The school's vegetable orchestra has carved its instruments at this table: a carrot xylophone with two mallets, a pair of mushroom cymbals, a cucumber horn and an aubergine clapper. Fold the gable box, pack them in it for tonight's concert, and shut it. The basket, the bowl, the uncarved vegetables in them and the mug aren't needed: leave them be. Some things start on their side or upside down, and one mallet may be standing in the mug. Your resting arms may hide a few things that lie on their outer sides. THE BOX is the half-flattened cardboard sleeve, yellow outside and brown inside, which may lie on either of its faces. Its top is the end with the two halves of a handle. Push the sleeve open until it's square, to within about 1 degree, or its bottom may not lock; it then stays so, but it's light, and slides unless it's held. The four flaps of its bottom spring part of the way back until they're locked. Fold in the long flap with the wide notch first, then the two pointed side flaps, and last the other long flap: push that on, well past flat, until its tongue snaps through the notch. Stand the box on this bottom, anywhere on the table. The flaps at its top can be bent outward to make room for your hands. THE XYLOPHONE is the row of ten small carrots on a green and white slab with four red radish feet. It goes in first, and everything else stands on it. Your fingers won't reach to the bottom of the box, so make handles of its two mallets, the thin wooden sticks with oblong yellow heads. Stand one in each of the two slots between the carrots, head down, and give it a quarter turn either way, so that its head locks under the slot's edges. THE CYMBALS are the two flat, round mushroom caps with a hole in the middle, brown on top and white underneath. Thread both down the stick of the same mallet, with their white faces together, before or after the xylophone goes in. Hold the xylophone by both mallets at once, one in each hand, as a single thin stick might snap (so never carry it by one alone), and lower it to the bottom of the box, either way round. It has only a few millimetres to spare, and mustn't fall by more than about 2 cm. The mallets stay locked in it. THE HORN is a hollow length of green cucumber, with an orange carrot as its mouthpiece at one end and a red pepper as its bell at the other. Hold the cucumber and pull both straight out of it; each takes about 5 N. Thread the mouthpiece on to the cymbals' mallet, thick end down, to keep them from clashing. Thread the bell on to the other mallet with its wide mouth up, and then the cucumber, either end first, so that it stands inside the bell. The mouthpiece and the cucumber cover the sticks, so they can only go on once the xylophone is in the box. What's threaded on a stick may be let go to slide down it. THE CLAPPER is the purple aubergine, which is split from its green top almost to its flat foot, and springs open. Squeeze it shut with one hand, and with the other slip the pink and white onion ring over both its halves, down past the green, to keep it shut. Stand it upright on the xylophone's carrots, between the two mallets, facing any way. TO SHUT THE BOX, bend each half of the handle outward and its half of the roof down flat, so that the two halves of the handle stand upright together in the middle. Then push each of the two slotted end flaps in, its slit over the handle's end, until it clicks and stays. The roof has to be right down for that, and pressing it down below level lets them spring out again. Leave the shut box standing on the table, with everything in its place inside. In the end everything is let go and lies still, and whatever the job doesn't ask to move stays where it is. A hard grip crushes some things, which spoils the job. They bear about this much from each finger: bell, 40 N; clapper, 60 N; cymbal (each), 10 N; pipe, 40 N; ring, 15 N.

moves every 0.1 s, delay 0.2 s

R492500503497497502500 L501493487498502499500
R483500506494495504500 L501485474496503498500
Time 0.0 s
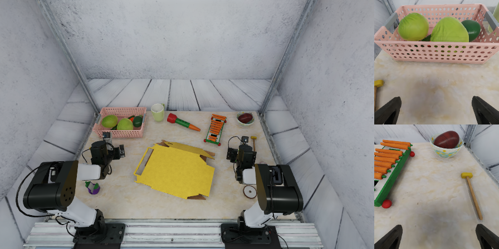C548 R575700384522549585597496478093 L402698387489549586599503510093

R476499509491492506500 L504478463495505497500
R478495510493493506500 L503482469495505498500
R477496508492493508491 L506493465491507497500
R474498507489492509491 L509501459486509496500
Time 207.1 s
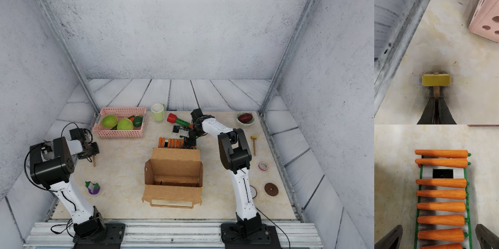C548 R491704395435576501501500600092 L365717389479586546591500541006

R503477495501501500500 L503489497499501499505
R506453491503502501500 L503474497
R507440488504503501500 L507467497499500498500
R508429489506503502500 L509461499500500497500
R509433488505504502500 L508456504504499498500
R508455490501504501500 L506460508506499499500
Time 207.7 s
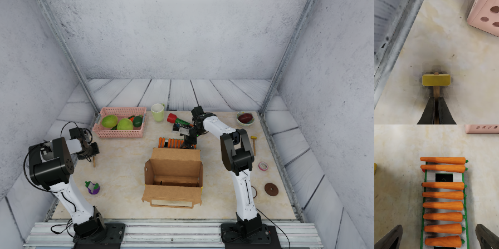C548 R492692394434575504502496600092 L367715386483589542591499541006

R509460489500504500500 L514463508507497496500
R509457488500504500500 L521465509507496493500
R510447487501504501500 L528463510508495490500
R509450489503504501500 L521464510508496492500
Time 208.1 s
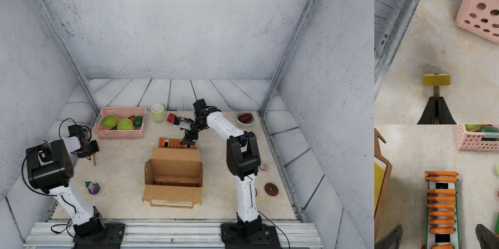C548 R492681391433574506503494600092 L372711386488590542591493542006

R509449489503504501500 L522464510508495491500
R510451487502504501500 L525464510508494490500
R511448487501505500500 L532463510508494488500
R511456488501504500500 L526465510508495491500
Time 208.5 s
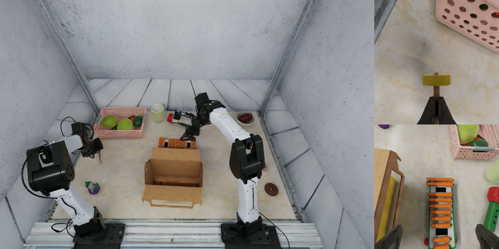C548 R493668390432572510504491599092 L380707386496590543588483545006

R512454486502505500500 L525465510507494490500
R513454485501505500500 L526466509506493489500
R514449485501505501500 L532464510506493487500
R512456487502505501500 L526466509507495490500
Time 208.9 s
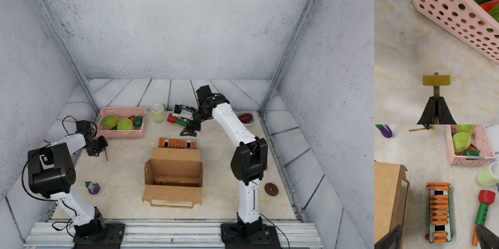C548 R494656388431572512506488599092 L390704387505590543583472548007

R513458485501505500500 L527465509506494489500
R514459482500505500500 L530464509505493487500
R514454483501505500500 L534463509504493486500
R514462481499505499495 L540461509503494484500
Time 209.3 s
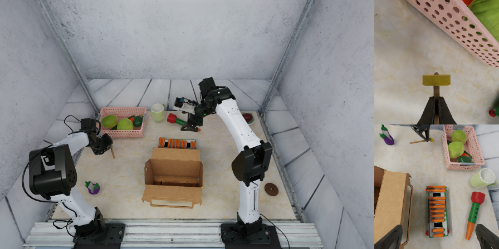C548 R495643386430569517508484598092 L399701387515589543576462552007

R513472480497505498495 L541460508502493483500
R512487482495505497490 L537463507501493484500
R512499483494506496490 L538463505500493484500
R512504483494507495490 L539463505499492483500
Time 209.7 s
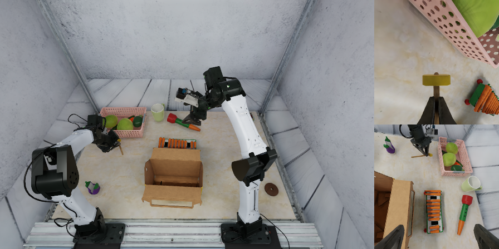C548 R498628381429567522510478597084 L413696388527587541567452557007

R512501483496507495490 L536464505499493485500
R508496487500506497490 L538464505497493484500
R503497491501505498490 L540465504496493484500
R501500496501505498490 L537469504495494485500
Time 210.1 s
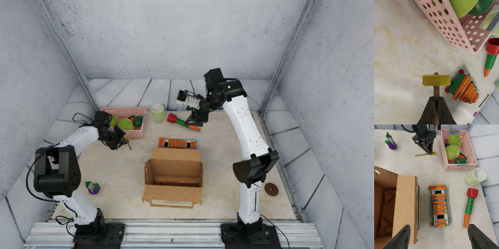C548 R500631378433572521513484598069 L425690389538584538556446563007

R493506510502504499490 L536473503494494486500
R487510521502504499490 L535476503492494486500
R482516530502503500490 L536477502491494486500
R486515526500503500490 L540476502489494485500
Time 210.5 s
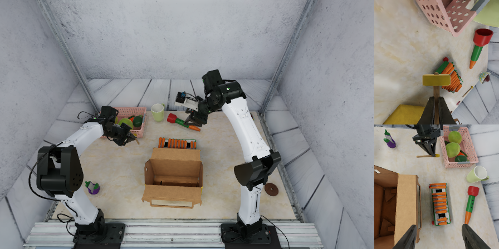C548 R498633379435572523514482597053 L436684390548581535546443569007

R494509516500503500491 L543475501488494484500
R500497506502503500495 L537476502489495486500
R501490502503503501500 L538476500488495487500
R501491501503503501500 L539475500486495487500
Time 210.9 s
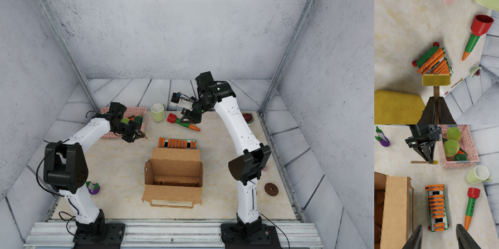C548 R494639385435573521514484598041 L449680390558577527535446577007

R501492501502503501500 L535477500488496488500
R502493500 L537477499486496488500
R502494498 L538477498484496488500
R502494497 L534477499486496489500
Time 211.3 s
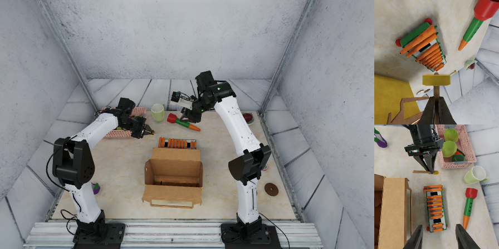C548 R494638386436573523516483597041 L461676391566573519528453584007

R501495497 L536477497485497490500
R501498498 L534477496484497491500
R500502499 L533478497485497491500
R500504500 L523483495488498493500
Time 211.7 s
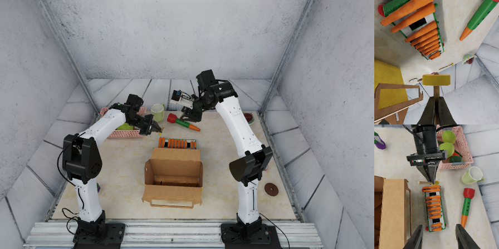C548 R495636385435572525517482597041 L472671392572569510522464591007

R500504500 L518485494489498495500
R500503500 L515484496491498495500
R500502500 L516483498492498495500
L516484496493499496500
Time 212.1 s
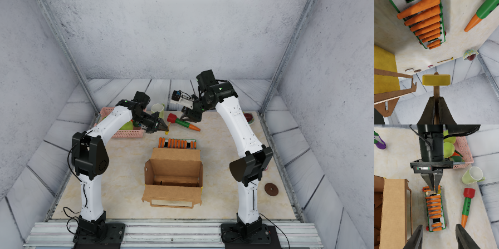C548 R495637385435572525517482597041 L479669392575566504518473594007

L514485496494499496500
L512487496494499497500
L510487496495499497500
L511487498495499497500
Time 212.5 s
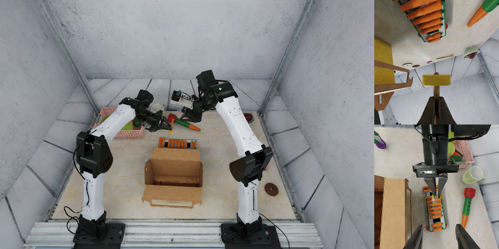C548 R495637385435572525517482597041 L483667391577564501517478596007

L511487497496500497500
L508488497497500497500
L505489496498500498500
L503490497
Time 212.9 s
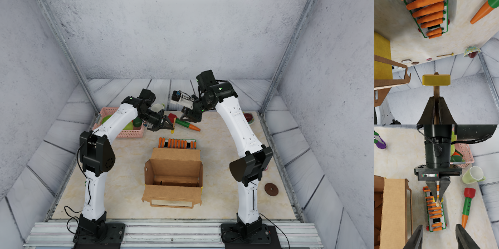C548 R495637385435572525517482597041 L486666391578562499516482597007

L502490498
L502490498
L503490498
L502491498
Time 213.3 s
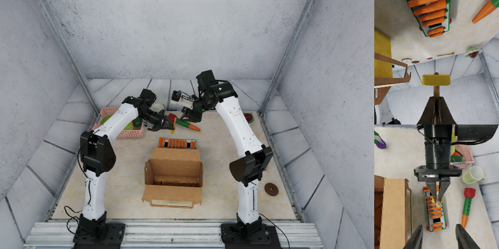C548 R495637385435572525517482597041 L486666391578562498516483597007

L502493499
L501496499
L500497499
hold
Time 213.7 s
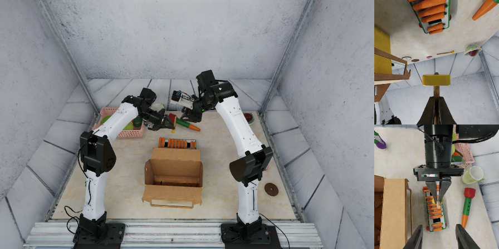C548 R495637385435572525517482597041 L486664391579561498516483597007

hold
R493508503
R487515506
R483519507
R484515509502501501500
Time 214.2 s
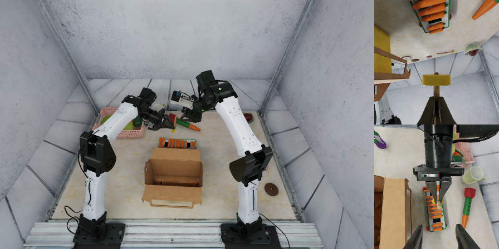C548 R493639385436573523516483597041 L486664391579561498516483597007

R489507509503502501500
R491503509504502501500
R492500508504502502500
R492503507503502501500
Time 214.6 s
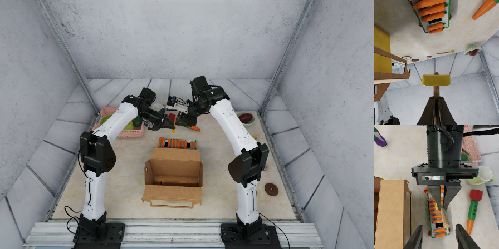C548 R489644386436573523516484597041 L486664391579561498516483597007

R493503506502502501500
R494499505502502501500
R494501505
R494504505
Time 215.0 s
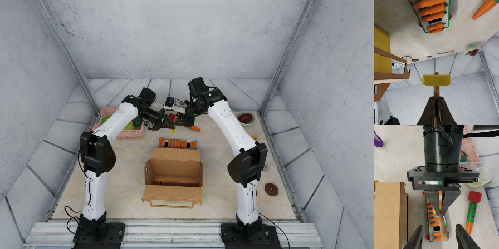C548 R487646387435573524516482597041 L486664391579561498516483597007

R495504505
R497504505501502500481
R498503504501502500481
R498504504500502500491
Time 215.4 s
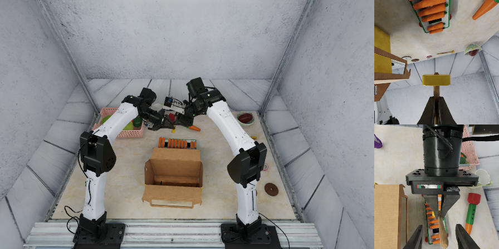C548 R486646388435572524516482597032 L486664391579561498516483597007

R498501503
R498500503
R499500503
R499500502501501500478
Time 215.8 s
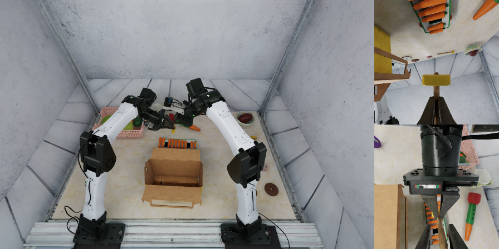C548 R486647388435572525517482597023 L486664391579561498516483597007

R500501501500500500478
R500501500500500500493
R500501500500500500495
R500501500500500500495
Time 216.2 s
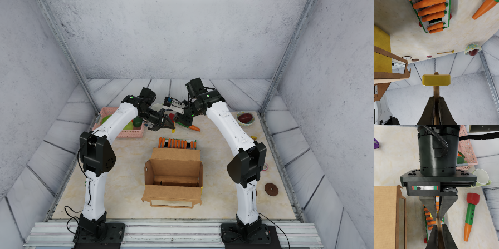C548 R486647389435572525518482597006 L486664390579561498516483597007

R500500500500500500495
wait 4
L500499501500500500528
L500499501500500500528
L500499501500500500517
hold
hold
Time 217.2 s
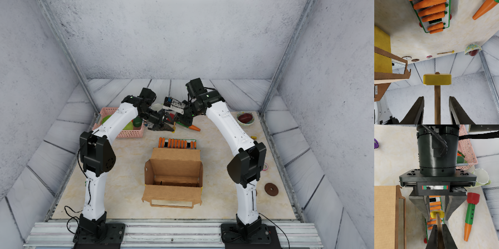C548 R486647389436572526518481597006 L486664391579561498516483597034

hold
L487494500
L475486501
L465479501
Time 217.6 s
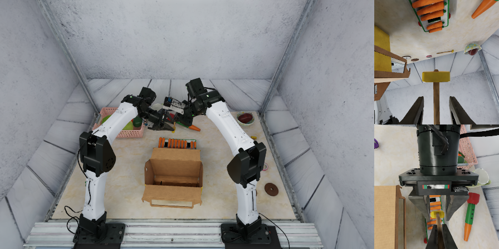C548 R486647389436572526518481597007 L486663390579561498516483597034

L469485502
L469496494502502503500
L470505487505505505500
R507513504497498498495 L473508484510506506500
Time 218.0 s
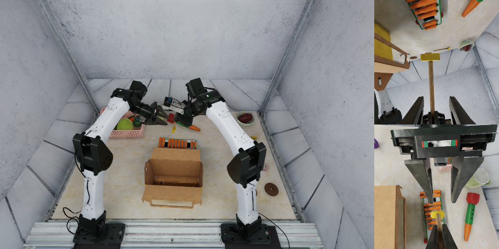C548 R486647389436572526518481597007 L476654392579561502514478597034

R515525508495497496495 L474505485515506506500
R520537511492495494495 L475505490518506507500
R518533510493496495495 L483506498515505506500
R517534509493494494495 L483510501515505507500
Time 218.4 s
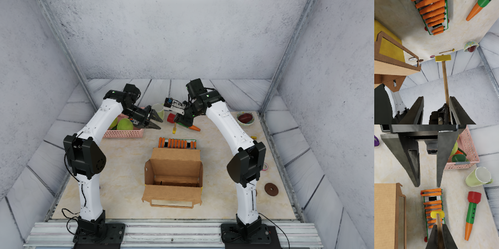C548 R488651390437575523516484597007 L470655385577564501521472593034

R516532506493493495495 L481513499515505508500
R518535507492492494495 L478514495516505509500
R522542508490492494495 L476510495519505509500
R524543508490492493495 L476509497520506509500
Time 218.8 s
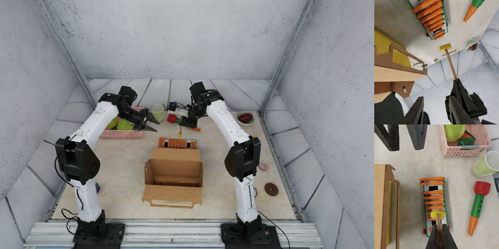C548 R493662394442580515512490599007 L466657382574567505528462588034

R523542506489491494495 L476510498520506509500
R516528501492493496495 L474512496521508512500
R510515497495494498495 L471514493523509514500
R505505493497496500495 L468514491524511515500
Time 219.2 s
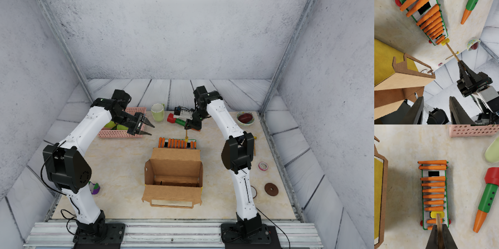C548 R500675398448585506507497600007 L460658378571570511536450579034

R503501494498497501495 L466514491525511516500
R502501495498498501494 L466514493525512517500
R502501495498498501494 L467516492524512518500
R502501496498498501494 L467515492523513519500
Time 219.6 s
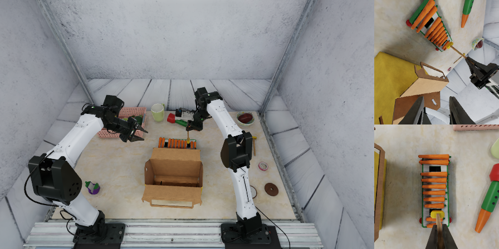C548 R501676398448586504504498600007 L452660372564574519550440563034

R502501497 L466516492523513520500
R502501498 L465515492522514521500
L465516491521514521500
L464515491520514522500
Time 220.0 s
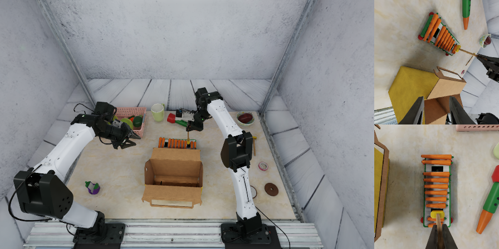C548 R501675396448585502502499600007 L443663367556578527566438543034

L464516490519514522500
L464515490518515523500
L465515490517515524500
L465515489515515525500
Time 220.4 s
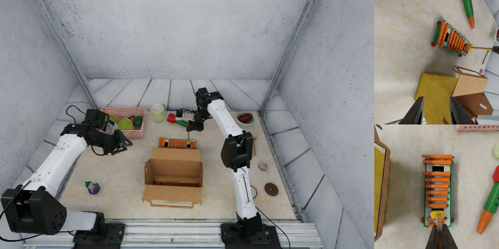C548 R501675396447585502502500600007 L434665361546582535580445523034

L464516488514516525500
L463516488513516525500
L463517487512516526500
L466516487510515525500
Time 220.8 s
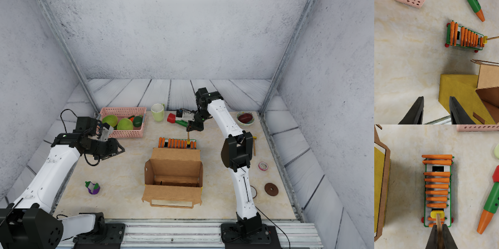C548 R501675396447585502502500600007 L425668356535584541592460503034

L469514489508514523500
L472513491506512520500
L479512495503508515500
L482512495502507513500
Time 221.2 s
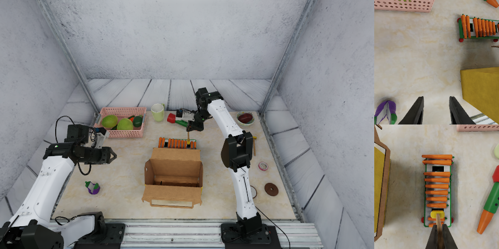C548 R501675396447585502502500600007 L417669352525585546597479488034

L484512495501506512500
L484512495501505511500
L484511495501504511500
L484511495500504510500
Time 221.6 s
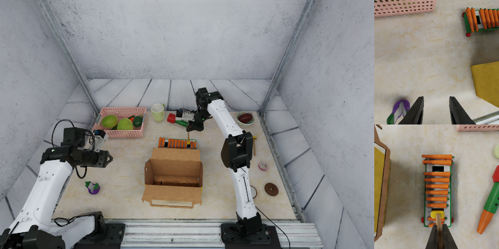C548 R501675396447585502502500600007 L414670350520586547597488480034

L485511495500504510500
L485511495500503510500
L488510497499502508500
L490509498499501506500
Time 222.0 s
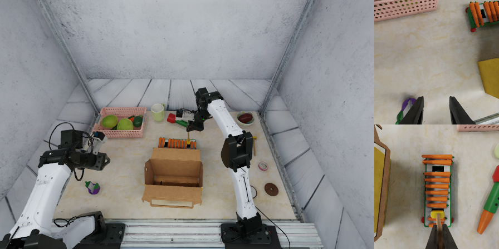C548 R501675396447585502502500600007 L411671348517586548597495476034

L492509500499500504500
L492509500499499504500
L493509500498499503500
L493508501499499503500
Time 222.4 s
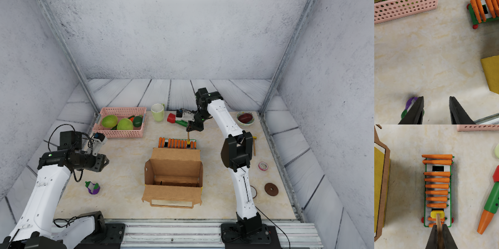C548 R501676396447585501502500600007 L410671348516586548597497474034

L494506501499499503500
L496505502
L497502503
L499501503
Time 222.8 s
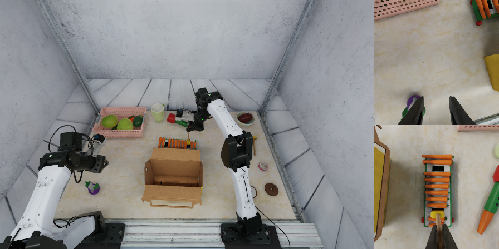C548 R501676396447585501502500600007 L409673347513587547597499475034

L500500502
hold
hold
hold
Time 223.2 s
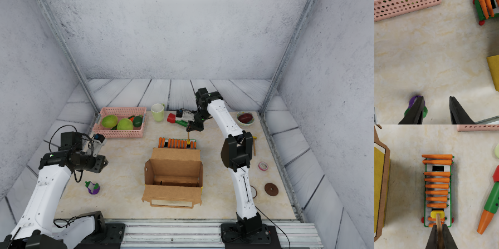C548 R501676396447585501502500600007 L408673348512587547597500475034

R501503500500501502494
R502506501500501503494
R502504501500501503494
R501493504503501504494
R499490504505500504494
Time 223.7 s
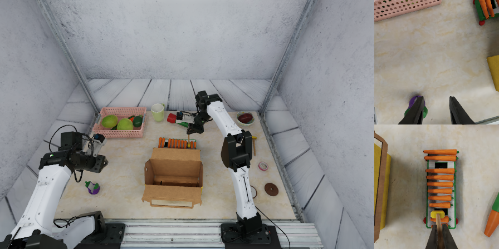C548 R502682395448586497503505600007 L408673348512587547597500475034

R499493501504500504494
R499493501504500503494
R499490501504500503494
R498490501503500502494
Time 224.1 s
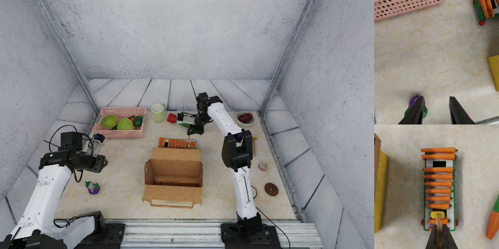C548 R502683396447584499503503600007 L408673348512587547597500475034

R499490500503500502494
R499490500503500502494
R498490500503500502494
R498490500503500502494
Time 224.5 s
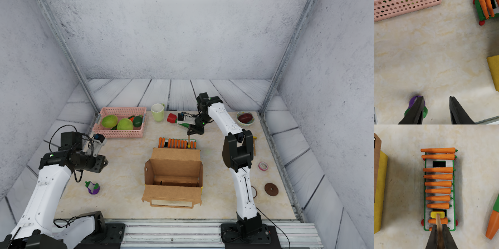C548 R502683396446584499503503600007 L408673348512587547597500475034

R498491500503500501494
R499491500
R499491500
R500492500
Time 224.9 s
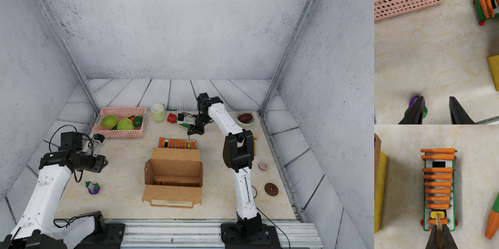C548 R502683397446584500503502600007 L408673348512587547597500475034

R500494499
R500497499
hold
hold
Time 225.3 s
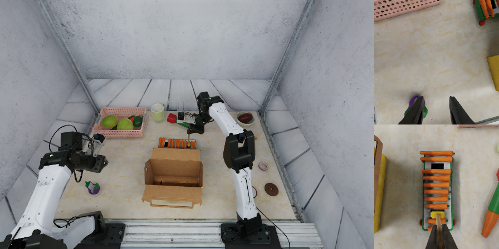C548 R502681397445584502503500600007 L408673348512587547597500475034

hold
R499498500500499500494
R497498500
R496498499500497500494
R496504499
R496510498
R497517498
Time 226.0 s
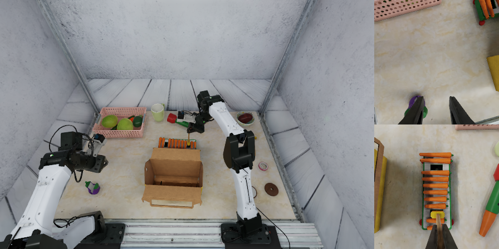C548 R502678397445583503504499600007 L408673348512587547597500475034

R497520498498498500494
R497519497498498500494
R497514499
R496507500
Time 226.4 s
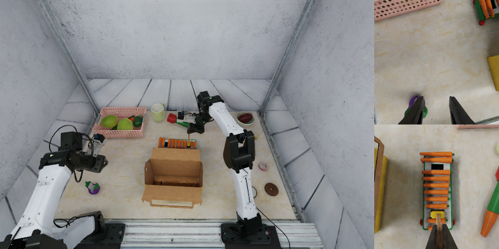C548 R502682396446584501504501600007 L408673348512587547597500475034

R496505500
R497505499
R497505499
R497506498
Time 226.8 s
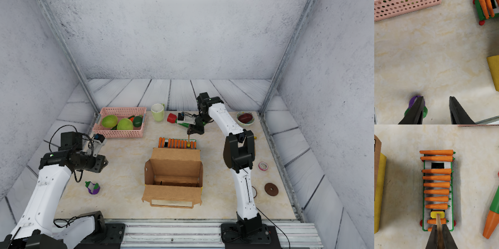C548 R502682397445584501504501600007 L408673348512587547597500475034

R498506498
R499505499
R499502500
hold
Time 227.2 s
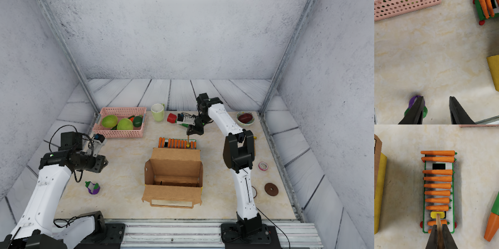C548 R501683396445583501502501600007 L408673348512587547597500475034

R499502500
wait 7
R501504501
R503505502
R502507502
R502509502
R502509502
R502509502
R502509502
R502509502
R502509502
R502509502
R502509502
